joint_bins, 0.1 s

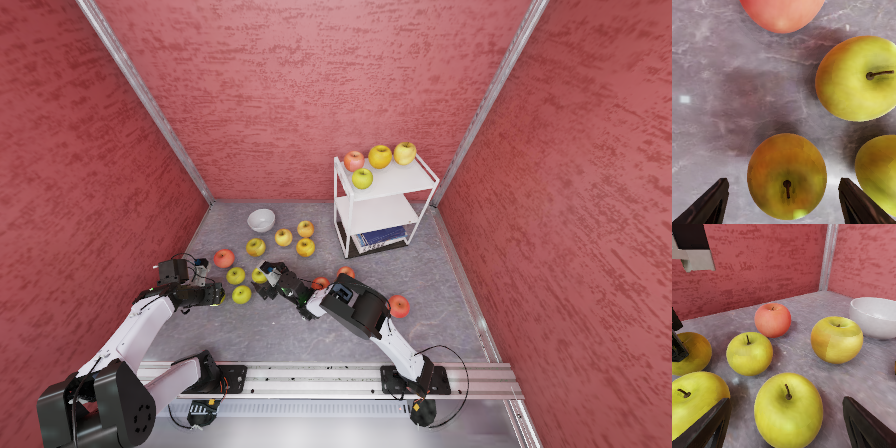R joints 59 133 68 55 1 0, 313 204 66, 53 83 -17, 85 -53 2, 85. L joints 20 65 35 -37 5 13, 238 373 62, 41 5 -91, 9 -100 -1, 77. Camera -52 -62 799, 64 -1 -77, 0 -100 1

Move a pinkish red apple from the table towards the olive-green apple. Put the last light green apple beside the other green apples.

128 119 124 124 128 128 238 130 125 134 119 129 130 217
